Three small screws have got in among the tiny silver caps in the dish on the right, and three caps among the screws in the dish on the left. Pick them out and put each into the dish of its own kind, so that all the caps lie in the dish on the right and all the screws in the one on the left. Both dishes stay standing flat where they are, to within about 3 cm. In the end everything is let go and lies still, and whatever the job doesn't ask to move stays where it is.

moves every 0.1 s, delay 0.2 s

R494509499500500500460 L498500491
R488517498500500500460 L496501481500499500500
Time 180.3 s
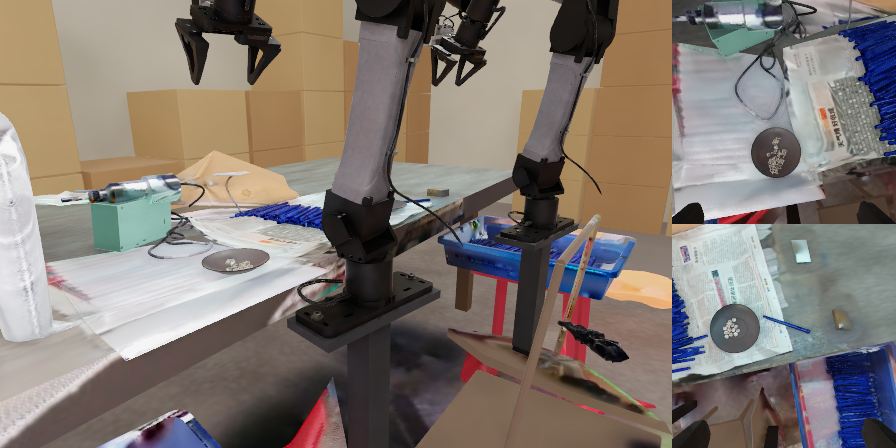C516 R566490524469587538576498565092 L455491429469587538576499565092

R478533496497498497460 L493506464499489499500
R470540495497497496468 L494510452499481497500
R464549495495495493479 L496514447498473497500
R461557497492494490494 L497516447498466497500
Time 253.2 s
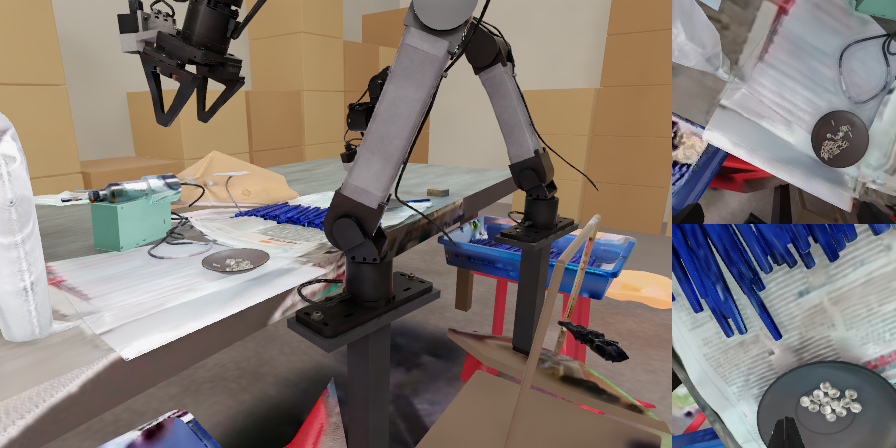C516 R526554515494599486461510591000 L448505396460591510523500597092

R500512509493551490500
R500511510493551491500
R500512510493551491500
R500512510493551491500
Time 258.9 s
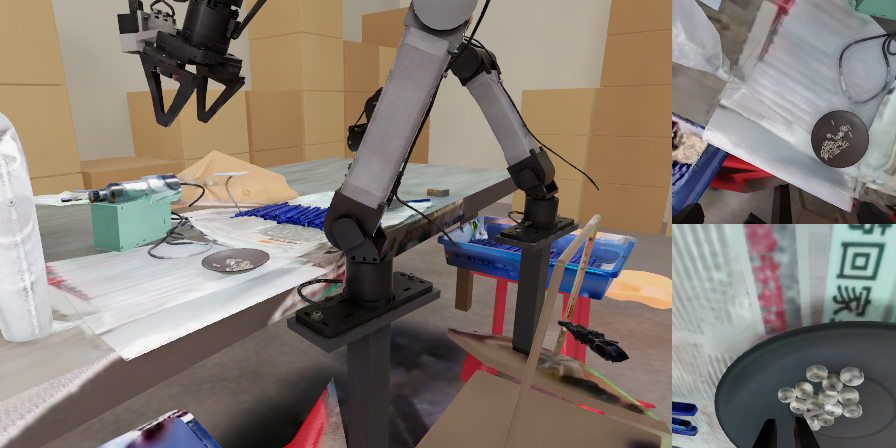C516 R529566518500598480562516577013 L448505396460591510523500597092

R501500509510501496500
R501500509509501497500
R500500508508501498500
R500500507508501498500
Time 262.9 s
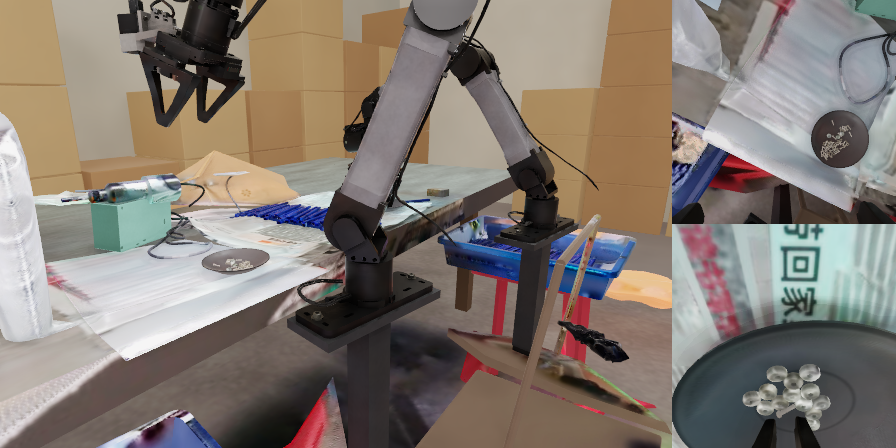C516 R531566522509599492562500578013 L448505396460591510523500597092

R498500499
R498500500
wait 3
R498500499
R499500500
R499499501
R498499502
R497499502501500501500
R497499502
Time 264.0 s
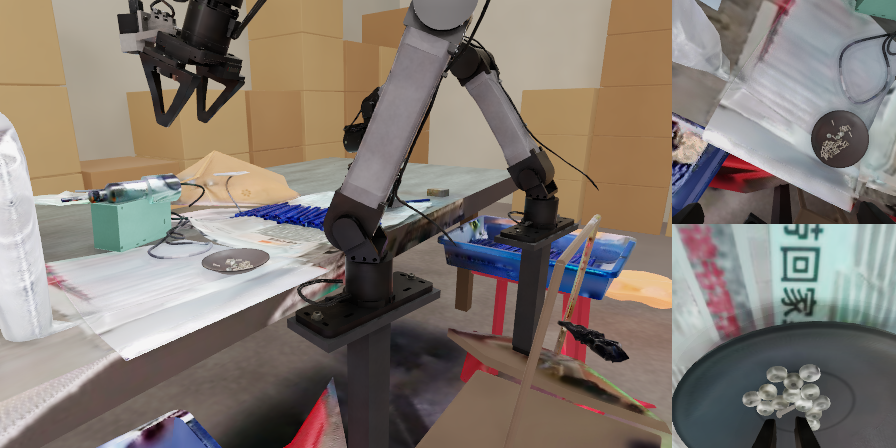C516 R531566522509599492562500578013 L448505396460591510523500597092

R497500502501500502500
R498499503
R498500503
R499499503
R500499504
R500499504
R500499504
R500499504
R500499504
R500499504
R500500504
R500499504
R500499503
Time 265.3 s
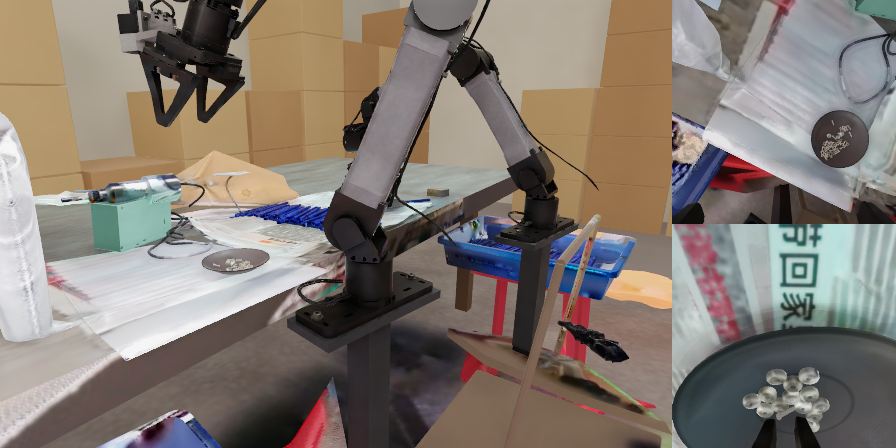C516 R531566522509599492563501578013 L448505396460591510523500597092

R500499503
R500500503
R500500503
R500500503
R500500503
R500499503
R500500503
R500500503
R500499503
R500499501
R500498500501500499500
R499498501
R499498501502500500500
R499498502
R498498502
R498498503
R499498503
R499498503
R499498503
R499498503
R499498502
R499498502
hold
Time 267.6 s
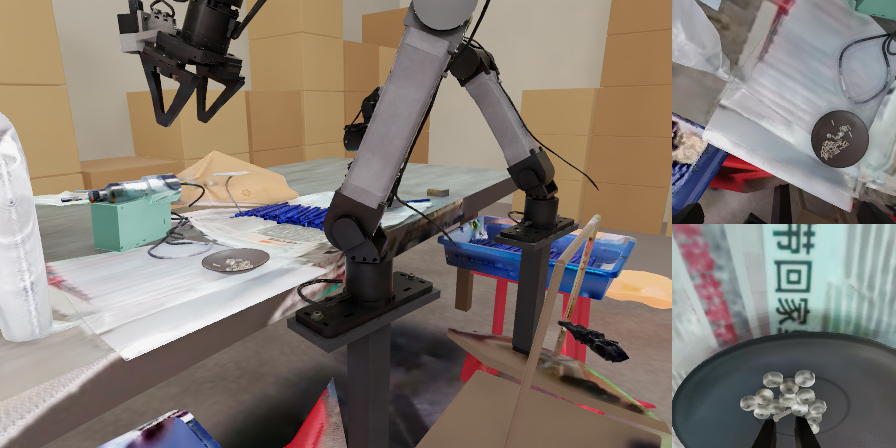C516 R530566523508599492563501578013 L448505396460591510523500597092

hold
R501499497
R501499496
R501499496
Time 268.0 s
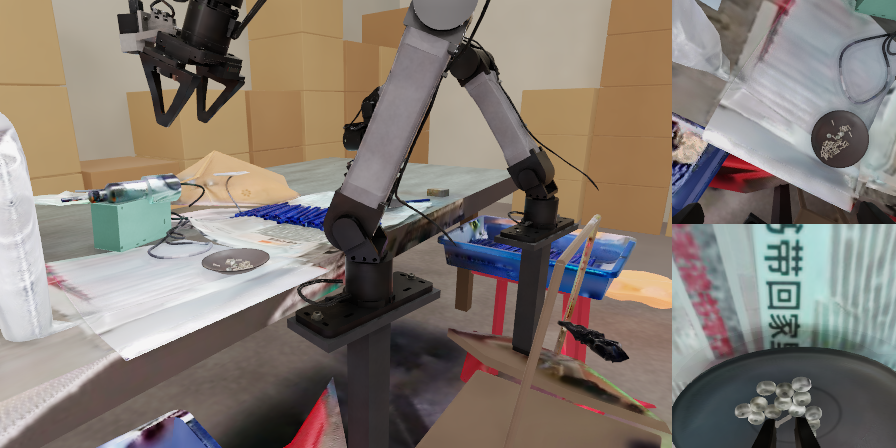C516 R530566524507600495563500578013 L448505396460591510523500597092

R502499496
R502499496
R502499496
R502499496
R502500497499500500495
R502500499499500500495
R502500499499500500495
R501500498499500500495
R501500498499500500495
R501500498499500500495
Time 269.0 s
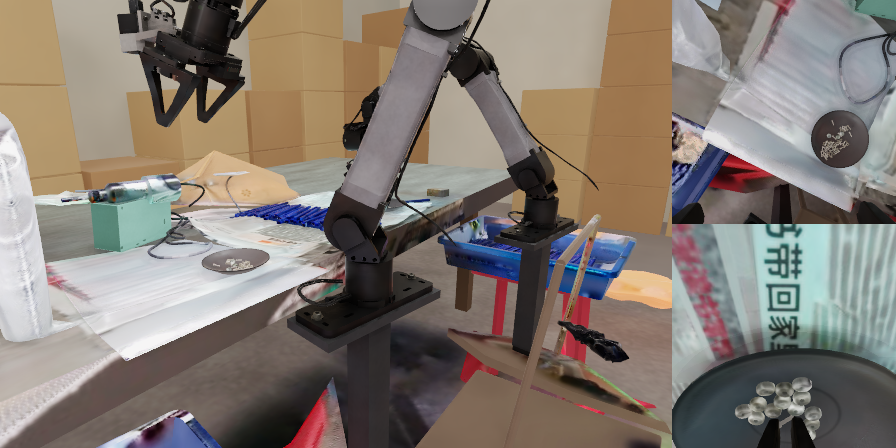C516 R530566524507600495563500578009 L448505396460591510523500597092

R501500498499500500507
R501500498
R501500498
hold
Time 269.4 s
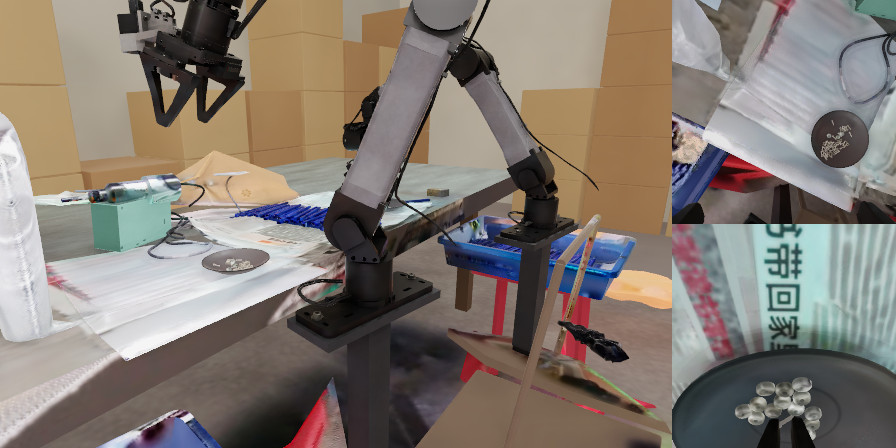C516 R530566524507600495563500578009 L448505396460591510523500597092

R500496500501500500500
R499492501502500501500
R497485502503500504500
R495477503505500506500
R495470501504492511500
R496463499504485515500
R497463496504481517500
R496467497503480518500
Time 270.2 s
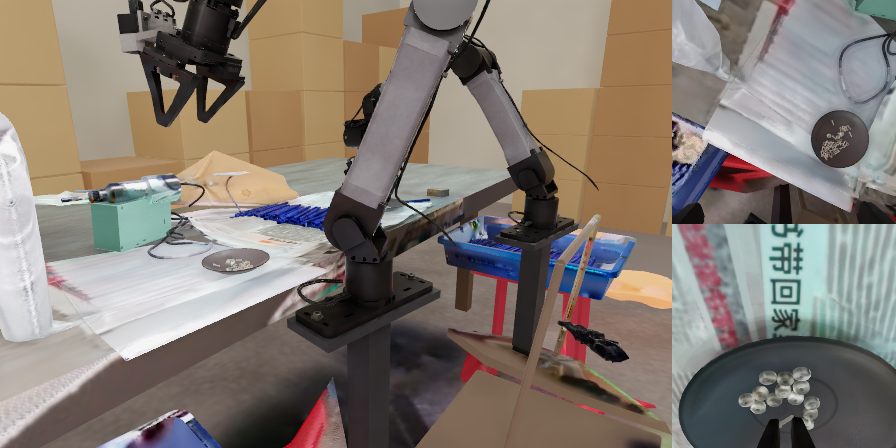C516 R530562524504600496558501581009 L448505396460591510523500597092

R494478500503485514500
R491486502503491511500
R490491503503495509500
R491492503503497508500
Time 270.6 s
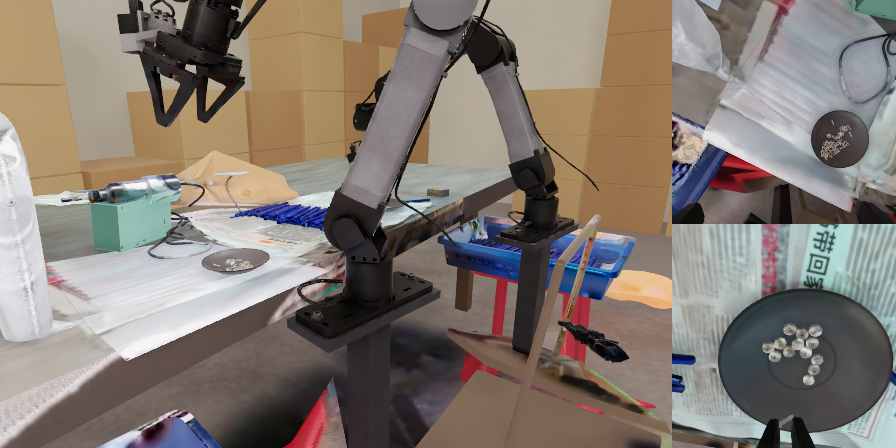C516 R531555522496600496546506589009 L448505396460591510523500597092

R491491504503498508500
R491491505503499507500
R493491505503500506500
R495493504503500505500
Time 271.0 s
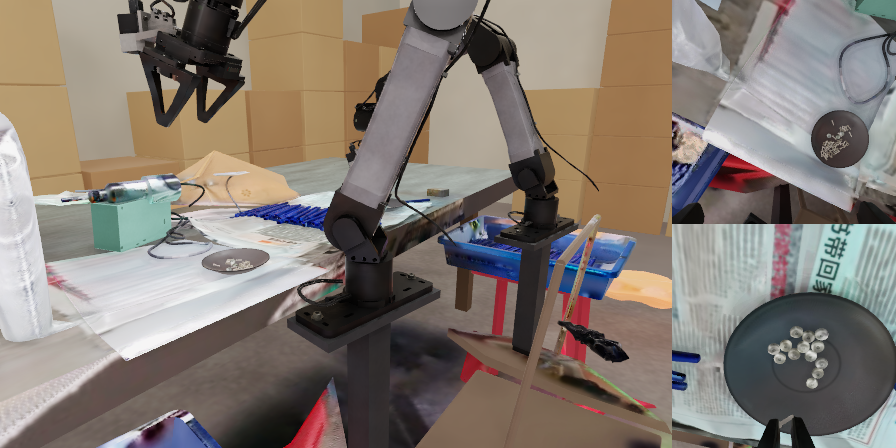C516 R530555522493600495543507590009 L448505396460591510523500597092

R497496502502500503500
R499499501
hold
hold
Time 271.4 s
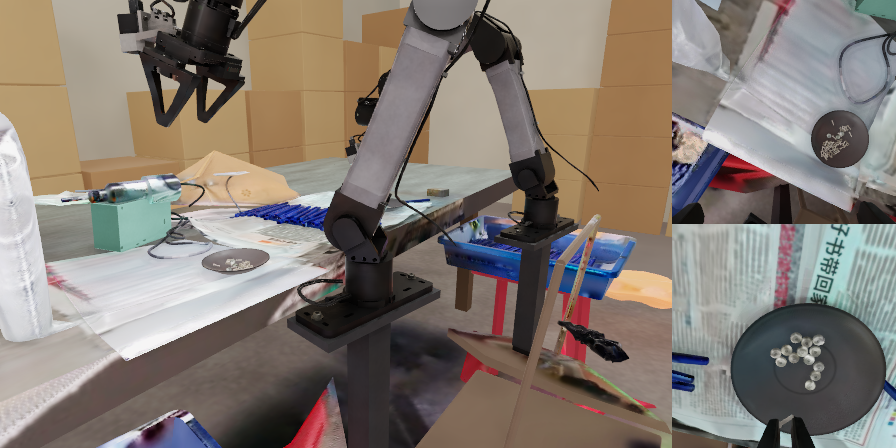C516 R529553523489599498543507590009 L448505396460591510523500597092

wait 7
R503511499500500495500
R505520499501500490500
R506530499501500488500
R507538499501500486500
R505536498501500489500
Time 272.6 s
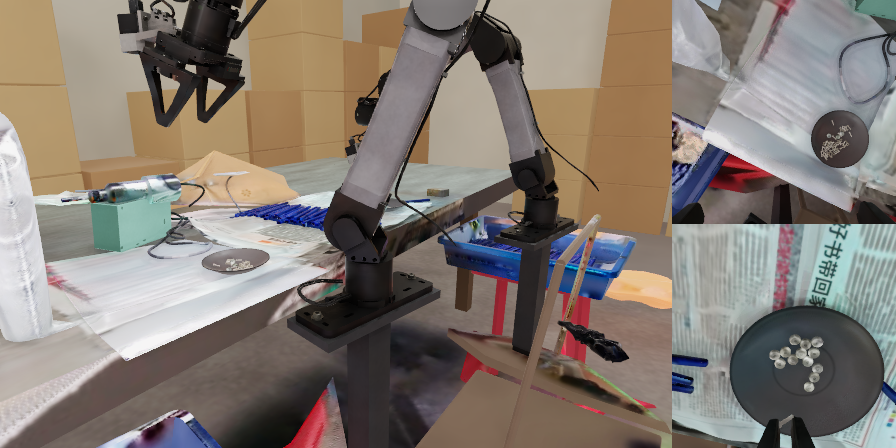C516 R530555523491600498543505590009 L448505396460591510523500597092

R504530498501500492500
R502521499502501495500
R501518499502501495500
R501516499501501495500
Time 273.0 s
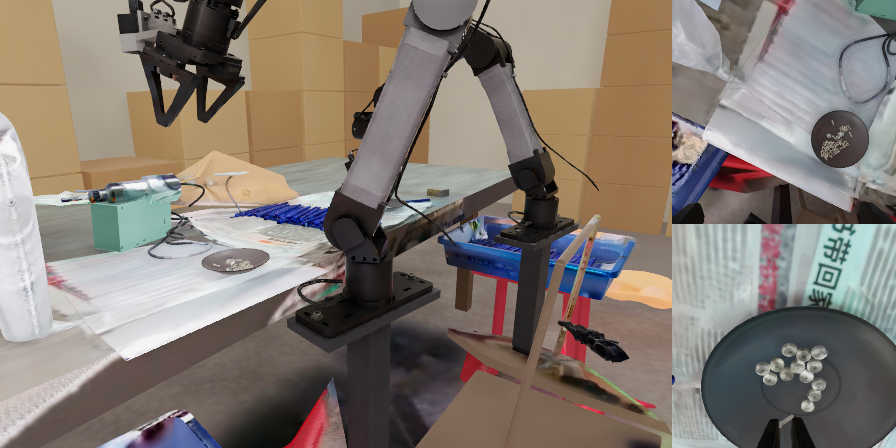C516 R531562523496600498543503590009 L448505396460591510523500597092

R502515498501501495500
R502514497501500495514
R503513497500500495507
R503512497500500495500
